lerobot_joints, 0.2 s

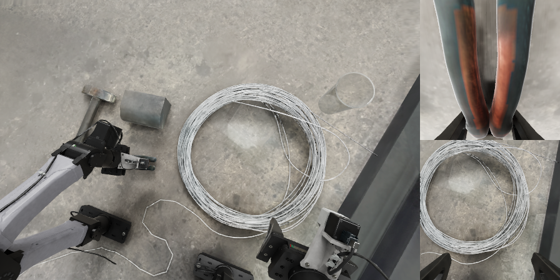R joints -14 76 100 -85 -5 -11, 270 -278 327, 49 -1 -87, -2 -100 0, 92. L joints 1 91 49 -49 0 78, 237 240 26, -4 1 -100, -97 -23 4, 49. Camera 340 -90 727, 11 9 -99, 35 -94 -4
{"right_j1.pos": -13.9, "right_j2.pos": 75.6, "right_j3.pos": 99.8, "right_j4.pos": -84.9, "right_j5.pos": -5.2, "right_j6.pos": -11.1, "right_grip.pos": 100, "left_j1.pos": 0.9, "left_j2.pos": 91.0, "left_j3.pos": 48.6, "left_j4.pos": -49.0, "left_j5.pos": 0.3, "left_j6.pos": 78.1, "left_grip.pos": 54}

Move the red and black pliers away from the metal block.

{"right_j1.pos": -13.9, "right_j2.pos": 75.6, "right_j3.pos": 99.8, "right_j4.pos": -84.9, "right_j5.pos": -5.2, "right_j6.pos": -11.1, "right_grip.pos": 100, "left_j1.pos": 2.1, "left_j2.pos": 85.5, "left_j3.pos": 54.7, "left_j4.pos": -58.7, "left_j5.pos": 0.5, "left_j6.pos": 79.0, "left_grip.pos": 8}
